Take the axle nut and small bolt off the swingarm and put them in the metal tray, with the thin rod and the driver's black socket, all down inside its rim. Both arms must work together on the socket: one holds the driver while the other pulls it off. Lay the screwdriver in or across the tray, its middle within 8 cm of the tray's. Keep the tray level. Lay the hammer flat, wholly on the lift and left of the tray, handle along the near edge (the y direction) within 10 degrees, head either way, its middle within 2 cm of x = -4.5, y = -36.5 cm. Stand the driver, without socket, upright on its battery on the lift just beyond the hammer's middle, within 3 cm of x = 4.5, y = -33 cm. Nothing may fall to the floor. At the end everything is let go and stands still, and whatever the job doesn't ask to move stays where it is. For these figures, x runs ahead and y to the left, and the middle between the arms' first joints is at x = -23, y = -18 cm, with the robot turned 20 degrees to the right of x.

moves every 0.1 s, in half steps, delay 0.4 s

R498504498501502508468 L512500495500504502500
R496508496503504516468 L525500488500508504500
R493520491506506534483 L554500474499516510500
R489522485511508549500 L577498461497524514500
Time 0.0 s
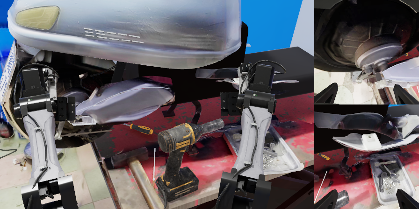C534 R563646467499554584600498502092 L425648462497556583600499504092

R481516481520512565500 L606502447497536522500
R473506482525510574500 L616508440494540526500
R469504484529510580500 L624514438494544530500
R469502484529508582500 L618516442494542532500
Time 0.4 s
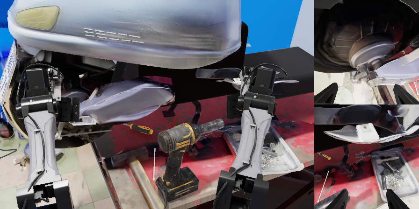C534 R564651466497556583600507498061 L431647460502556583600501497092

R465500482528506584500 L610512451496536532500
R463494477528504584500 L607504463498530532500
R462492475526502586500 L612496477500524532500
R460494475526498586500 L615490486502522532500
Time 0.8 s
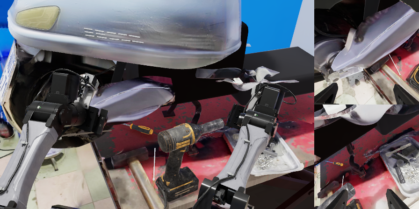C534 R563658461489549587590541488061 L456648451523558579592513464092

R457494479523494582500 L619490490506520530500
R455494485519490575500 L619490490508520531500
R458488491514488559500 L623500494510520531500
R466486496511488545500 L622502500510520531500
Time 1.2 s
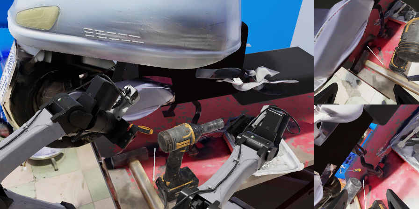C534 R561663457481533592564575486061 L480651443534566567574526438092

R478480499510490527500 L605514513510516533500
R484482499509492513500 L589522522512516533500
R488482499508494505500 L557518522512514527500
R488484497508494501500 L537510521511512521500
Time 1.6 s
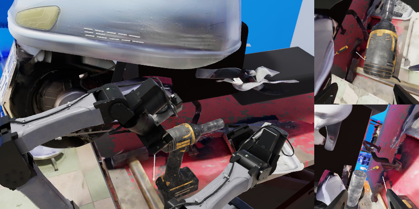C534 R556666454472519594533594491061 L503653440532572562556538426092

R490488497506494498500 L521492513511508511500
R490490497506494498500 L513482511510504505500
R492492497506496498500 L507482509508502503500
R494496498 L508482507508500501500
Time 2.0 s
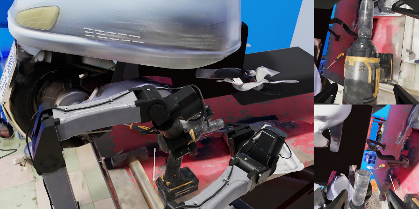C534 R556665455470515594524597492061 L518660442525576560542547423092

R496498500 L506486506506500500500
L504488506506500502500
L504490504
L502494502
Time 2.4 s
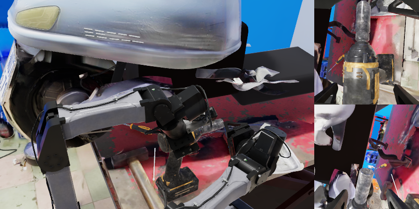C534 R554663454468513594524597495061 L519660443525576561539549422092

hold
hold
hold
hold
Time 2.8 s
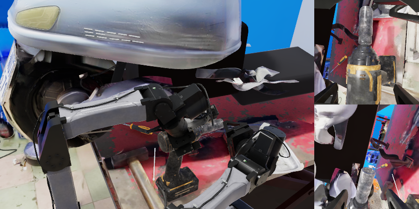C534 R554663454468512594525597496061 L520658444525574562539551423092

hold
hold
hold
hold
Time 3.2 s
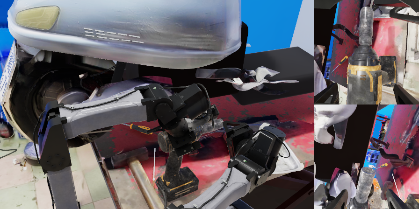C534 R554663454467512594524597496061 L520658444525574563539552424092

hold
R498500506494496502500 L503510510500496502500
R493500514492490505500 L505518522498494504500
R484500525483480513500 L506534534497490508500
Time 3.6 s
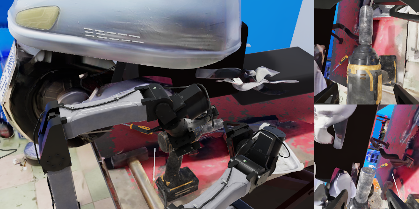C534 R554663454467512594524597496061 L520658444524574563538552424092

R480494535479476515500 L505542542495488512500
R475490540479472513500 L501540544495488510500
R473494540479474513500 L501536540495490508500
R478496535483478509500 L496520526498494504500
R482494529488482505500 L499506516
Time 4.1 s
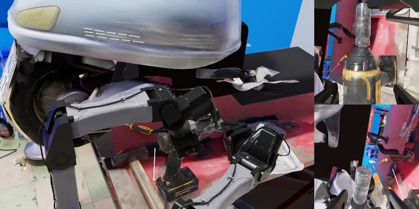C534 R552665457459516590519598491061 L522662446520576562537553424092

R491488519494490502500 L499498510
R497484510 L499496508
R502484504 L499498508500498498460
R504482502 L499498508500498498460
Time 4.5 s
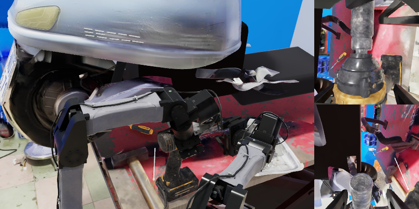C534 R547667463444523580512597481061 L522668451513578561537553424092

R504482502 L500500506500498498460
R502484502 L504504498496500498460
R502490502 L504504498498500498460
L504504498498500498460
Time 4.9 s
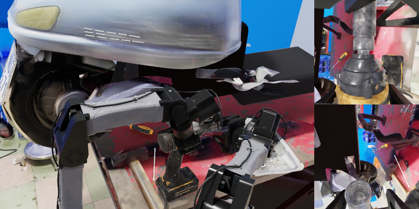C534 R546668464442524578510597477061 L521667452513577562538554425069

L504504498
L504504498
R500500498500500500460 L504504498
R500500500500500500460 L504504498
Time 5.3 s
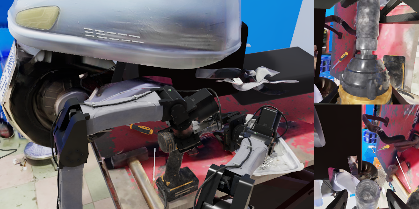C534 R546665465442524578512597480061 L521667452513577562538554425066

R500498500500500500460
R500500500500500500469
R500500500500500500469
R500500500500500500469
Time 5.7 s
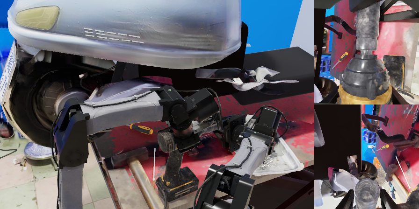C534 R546665464442524578513597479037 L521667452513577562538554425066

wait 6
R510500505 L500502498
R519500509 L496502498
R527498514 L494502496
R537498519 L492502495
R547498521502506496490 L486504493
R555494524504508494490 L481504491
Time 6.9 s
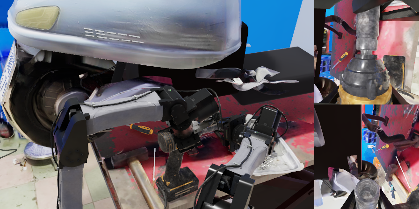C534 R546665465441524577513597479032 L521667452513577562538554425066

R562492528505512492490 L475504488
R572492533507514490490 L467506486496498506490
R576490535509516487490 L457508483495496508490
R580488535509516483490 L449508481495496512490
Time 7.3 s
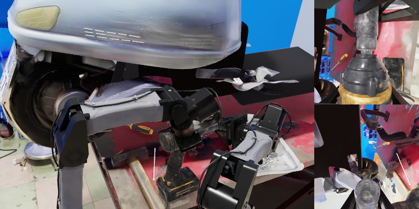C534 R547666466436523573510597478032 L523667452515576563539554425066

R553486524511510483490 L447508478493498514490
R515486511511498491490 L455508481495500516490
R498486500508496497490 L459508483495502516490
R496486500508496499490 L463508483495502516490
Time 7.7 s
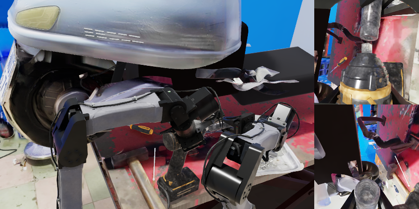C534 R556667470439525575507596474032 L524666453518575564542553426066

R496486500508496501490 L463508485495502516490
R496486500506496500490 L465506484495502516490
R496486500506496500490 L467506486495502514490
R496486500506496500490 L473506488497502512490
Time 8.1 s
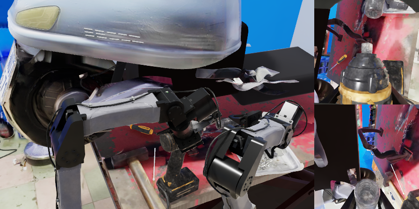C534 R560667472443527578512596475032 L523666452517575563543552426066

R496488500506496500490 L480504493497502510490
R496490500506496502490 L482502495499502508490
R496492500 L482502495499500508490
R498494500 L484502495499500508490
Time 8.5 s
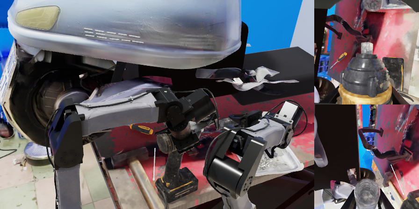C534 R561667472443527578512596476032 L521667451516576563542552426066

L482502497499500508490
L482502497499500508490
L484502497497500508490
L486502495498500506490
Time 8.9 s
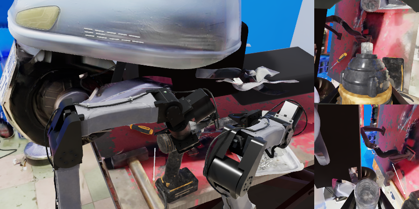C534 R560666472442525577512597478032 L521667451516576562541552425066

L486502495498500506490
L486502495498498506490
L486502495498498506490
L488504497
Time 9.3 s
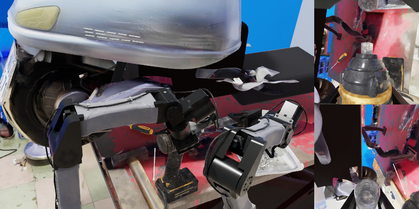C534 R560665472441524577512597479032 L521667451516576562540553425066

L490504499
L492504499
L494504502
L494504502
